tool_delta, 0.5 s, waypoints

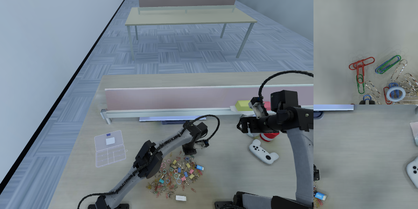R 409 531 349, -1 88 48, 100 0 2, 93. L 169 805 356, 5 100 2, 11 1 -99, 5. Camera 839, -1 73 68, 100 2 0

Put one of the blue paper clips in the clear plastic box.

R500500500 L466488453507507497495
